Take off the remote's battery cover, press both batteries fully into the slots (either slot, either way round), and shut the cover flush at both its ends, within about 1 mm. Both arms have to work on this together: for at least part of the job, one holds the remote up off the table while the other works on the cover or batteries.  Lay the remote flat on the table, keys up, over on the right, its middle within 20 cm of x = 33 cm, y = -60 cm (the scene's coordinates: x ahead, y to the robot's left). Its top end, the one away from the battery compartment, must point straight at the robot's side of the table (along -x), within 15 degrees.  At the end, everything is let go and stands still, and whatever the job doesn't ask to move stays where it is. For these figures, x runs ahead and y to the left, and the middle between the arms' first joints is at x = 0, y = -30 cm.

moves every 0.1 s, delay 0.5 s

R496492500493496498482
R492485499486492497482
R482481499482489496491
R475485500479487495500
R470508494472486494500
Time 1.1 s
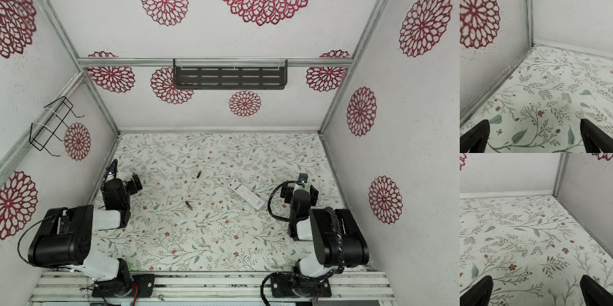C550 R577702374529530591596491472093 L387699379462533587592500540094

R466521489468486494500
R468519487470486494500
R468511488473487494500
R469509489474487494500
R469510489473487494500
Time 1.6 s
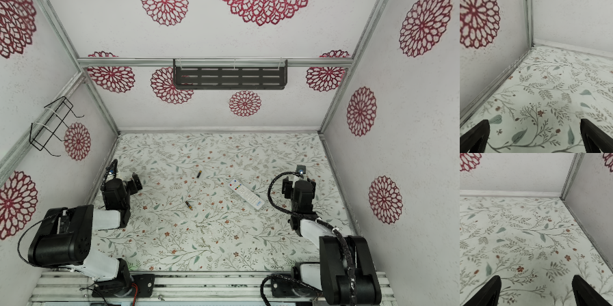C550 R572694375522540589597485483076 L387699379462533587592500540094

R470511488473487493500
R471510487473487493500
R471509486474487493500
R471508486474487494500
R471508485474487494500
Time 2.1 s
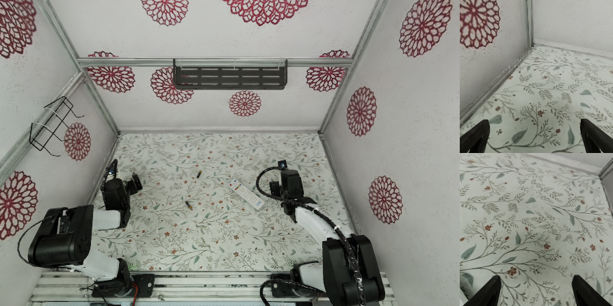C550 R558698373510566574597477508076 L387699379462533587592500540094

R471507485474487494500
R472507484474487493500
R473506482473487493500
R473507481473487493500
R475508480473487493500
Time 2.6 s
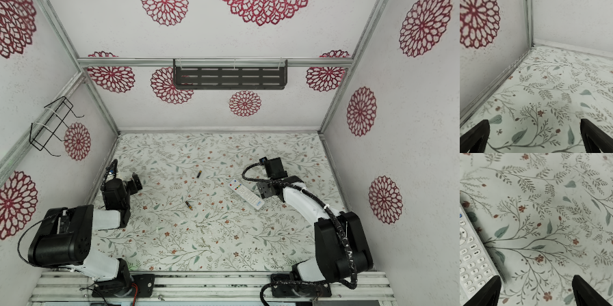C550 R545701372504585552592476532076 L387699379462533587592500540094

R485506480479491494500
R489506479480491495500
R492506479481492495500
R490506484482492495500
R491505485485493496500
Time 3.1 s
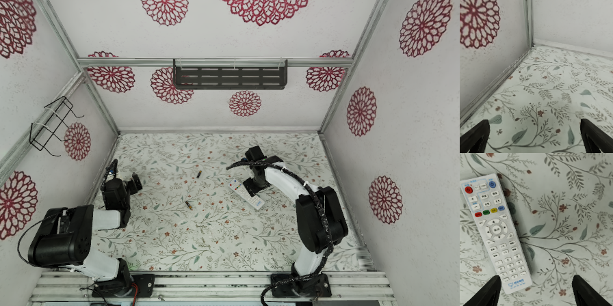C550 R531704372503596528583482553076 L387699379462533587592500540094

R496505484486494496500
R501505485486494496500
R502506487486494496500
R502507487486494496500
R502507486486494496500
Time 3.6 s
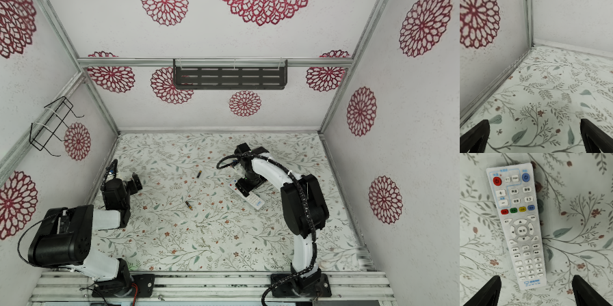C550 R525707370506599510577489563076 L387699379462533587592500540094

R503504486488495496500
R503501487491496497500
R504498488492497497500
R503497489494498498500
R503497490494498498500
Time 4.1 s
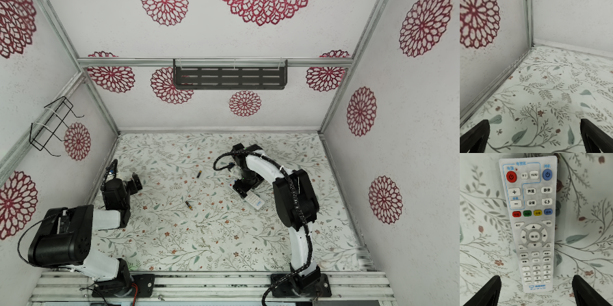C550 R523710369508600499572495569076 L387699379462533587592500540094

R503498490494499498500
R503498491495499498500
R502499493496499499500
R502500494
R501500497
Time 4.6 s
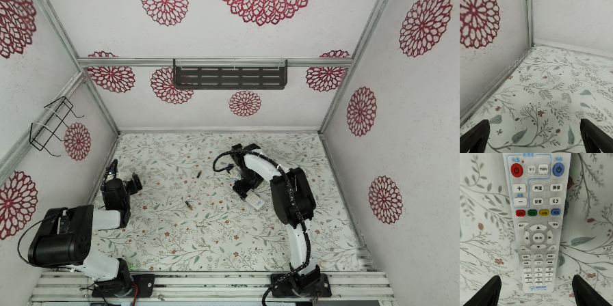C550 R523712368509599495570497571076 L387699379462533587592500540094

hold
hold
hold
hold
R501508505
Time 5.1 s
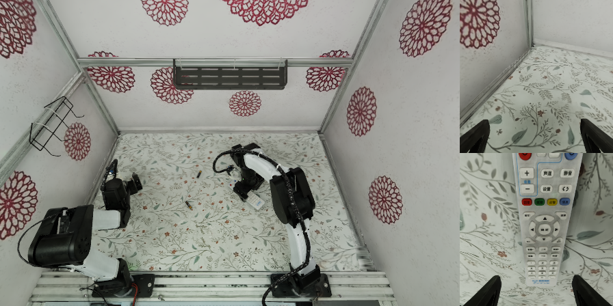C550 R524711366511599490569499572076 L387699379462533587592500540094

R501514508
R502518510
R501517508502499501500
R502514506
R503512504
R504512501
R505512501
R505513500
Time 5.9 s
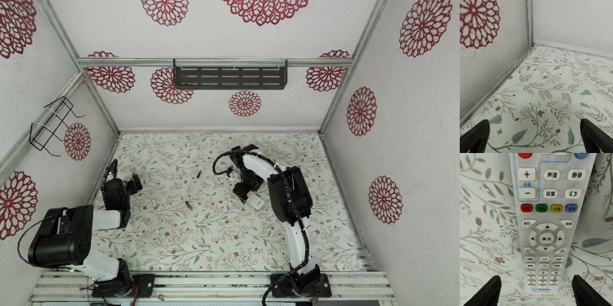C550 R523715367511599489568500573076 L387699379462533587592500540094

R505513500
R505510500
R505508500
R505506500
R506505499
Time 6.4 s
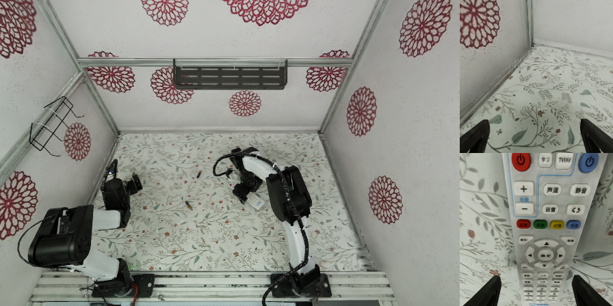C550 R523718368510599491567500574076 L387699379462533587592500540094

R506505499
R505504499
R503502500
hold
hold
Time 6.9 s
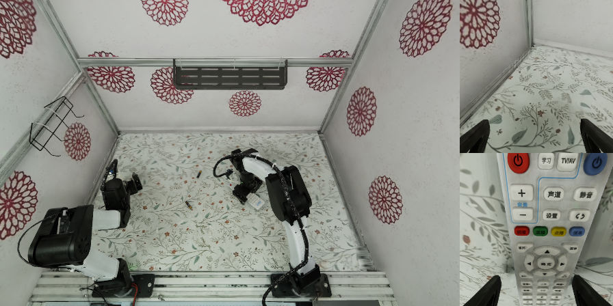C550 R523720368510599492567500574076 L387699379462533587592500540094

hold
hold
R500499500500500499460
R500499500500500500460
R500500500500500500460
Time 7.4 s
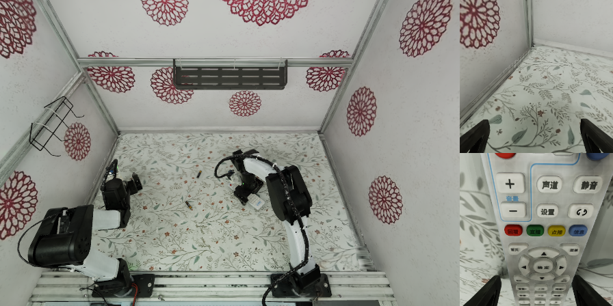C550 R524721367510599491568500574076 L387699379462533587592500540094

R500499500500500500460
R500500500500500500460
R500500500500500500460
R500488500 L505492499498502494487
R500477500 L510485498497505487487
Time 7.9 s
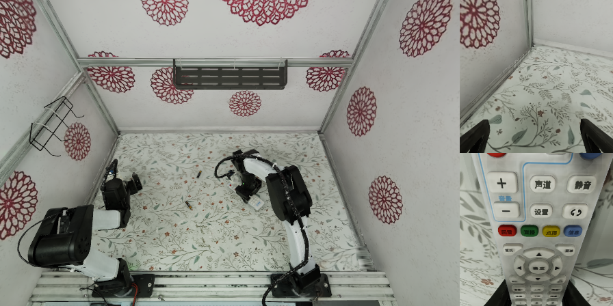C550 R524721368510599491568500574049 L387699379462533587592500540094

R499466500 L521480496496507482492
R497458502 L529478497497508478500
R496458503505497502490 L536491493494509476500
R496460501509494503490 L540502490491509475500
R495462500514489504490 L543504489491510475500
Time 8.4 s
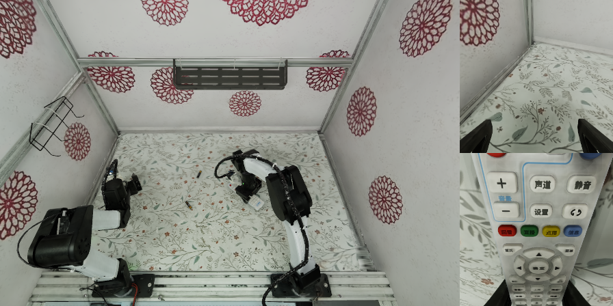C550 R524721367511599490568500574049 L387699378463536586592499540085

R494464500519485505490 L542499490492509475500
R492468502522482506490 L542494492494509475500
R488471506525481506490 L542491492495508475500
R485472511526480507490 L542491492495508475500
R482471514528480507490 L542490491495508475500
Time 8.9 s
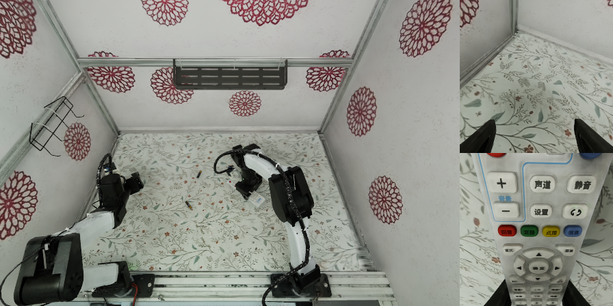C550 R524712368510599492566499575049 L397694375480546586592479532081

R481471516528480508490 L542489492495508475500
R479470516529481508490 L542487492496509475500
R477470516529481509490 L542486492496509475500
R475470516530481509490 L543485492496509475500
R474470517530481510490 L544483492496509474500
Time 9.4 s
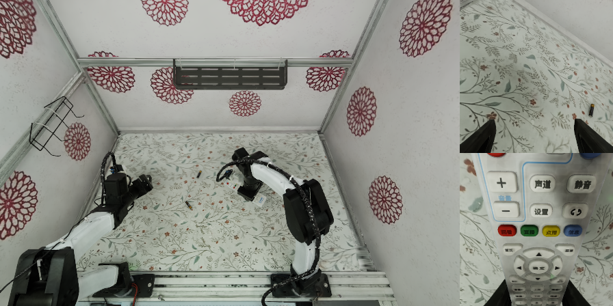C550 R523705363503599514548486586049 L413695371506557582585454526081

R473469518531481510490 L544482492497509474500
R471468518531481511490 L543481492497509474500
R469466517532481511490 L543481492497509474500
R467464517532481512490 L543482492497509474500
R465463517532480513490 L544483492497509474500
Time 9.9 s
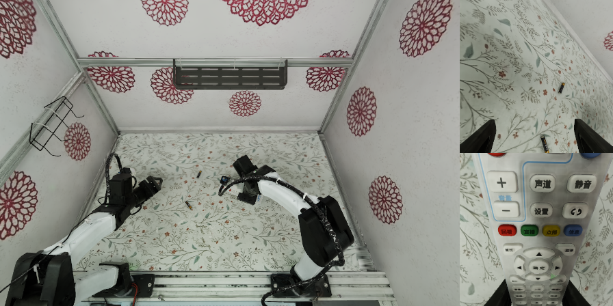C550 R519701362490593536529468590049 L428696367529559575571434524081

R465462517533480514490 L543487490496509474500
R464461515533480515490 L543491489495509474500
R462459514533479516490 L542491489495509474500
R461456513533479516490 L542488490496509474500
R460453513534479517490 L542485490497509474500
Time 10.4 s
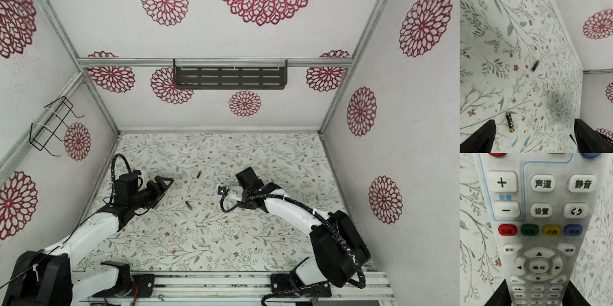C550 R514701361477582552512450585049 L441693364550553569554419523081

R461452511534479517490 L540483490497509475500
R467453511529484516490 L529483493499507480500
R469455510526485515490 L525482494500506482500
R472458509524487514490 L522483494501506483500
R474462507523487513490 L522486493500506484500
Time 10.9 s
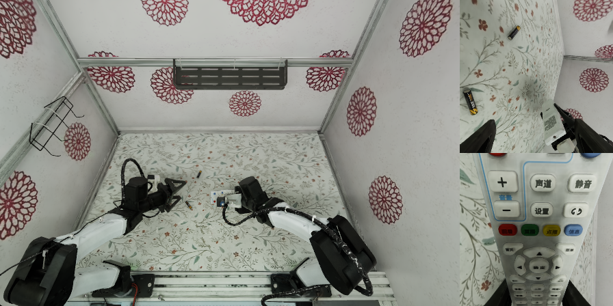C550 R508702361459567562498432573049 L456693360569542559532409527081

R477464506521489512490 L520487492500506486500
R478464506520490512490 L517485493501505487500
R479462505520490512490 L514485493501505488500
R480463505519490512490 L512487493501505488500
R481464504519490511490 L511489492500505489500
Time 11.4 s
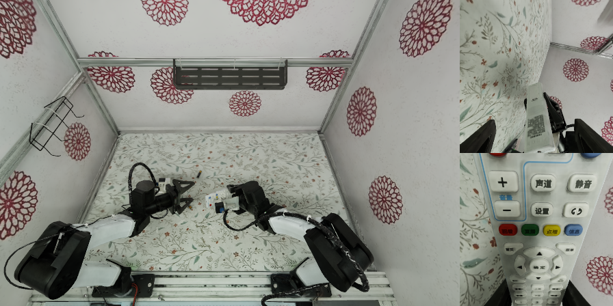C550 R501699362442550564492418557049 L467691358580529553515406531081

R482465504518491511490 L511489492500506489500
R485465504517493511490 L510488492501505490500
R488466504515495510490 L508489494502504492500
R490466504513496510490 L505491494502504495500
R491467505512497509490 L504492495502503496500
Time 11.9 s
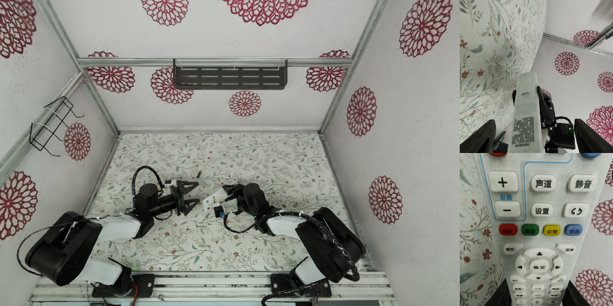C550 R497698362434541562490412547049 L472690356584521550504406533081

R492469505511498509490 L503494496502503497500
R493471505510499508490 L502495496502503498500
R494473505509499508490 L502496496501503498500
R495478504507499506490 L502497496
R496482503506499505490 L501498497
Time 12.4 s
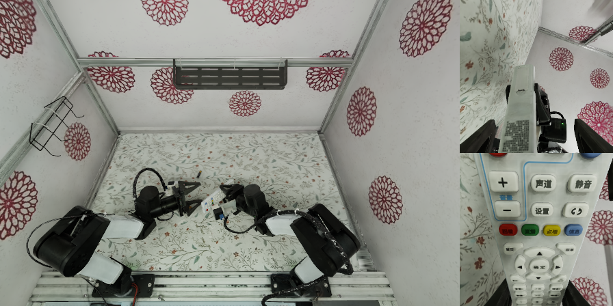C550 R494697361429535561489409540049 L474689355587514547497406534081

R498486503504500504490
R499490502503500503490
R500494502
R500496501
hold
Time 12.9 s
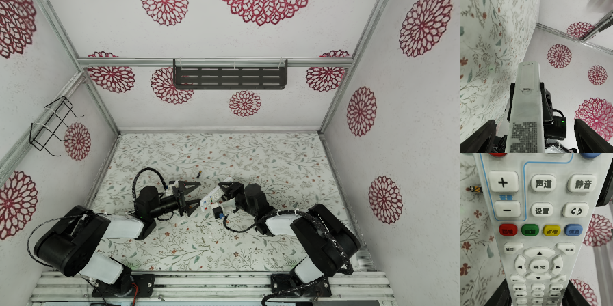C550 R493692362426528561493406535049 L475687354588512546496406533081

hold
hold
L507501501
L514501501500502499500
L518500500
